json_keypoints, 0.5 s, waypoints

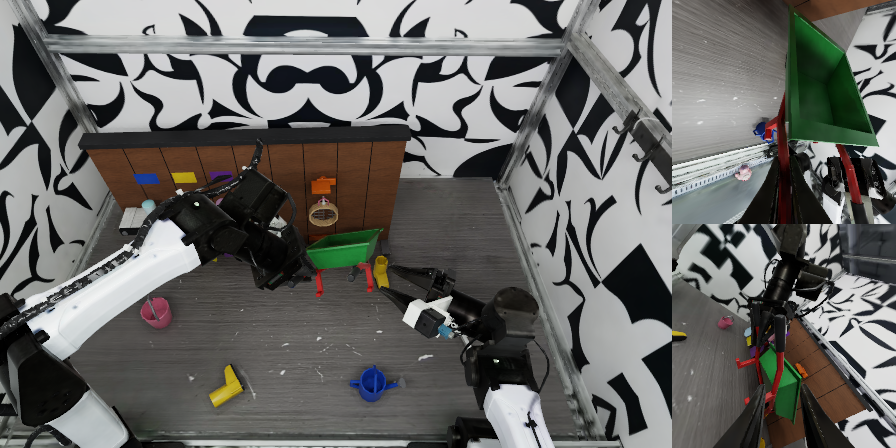R 220 -161 296, 45 89 6, 56 -33 76, 38. L 262 -20 249, 12 -59 -80, 31 -74 60, 12. Camera -127 -58 870, 63 -2 -78, 0 -100 2
{"right": {"points": [166.6, -267.9, 288.8, 204.1, -151.3, 273.6, 236.3, -170.2, 317.4]}, "left": {"points": [247.8, 50.8, 345.0, 266.9, -32.1, 258.8, 257.1, -8.6, 239.9]}}

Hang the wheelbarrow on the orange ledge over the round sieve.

{"right": {"points": [166.7, -267.9, 288.8, 203.9, -151.2, 273.2, 236.7, -170.4, 317.8]}, "left": {"points": [247.8, 51.7, 347.9, 265.8, -28.2, 259.5, 259.9, -13.5, 247.3]}}
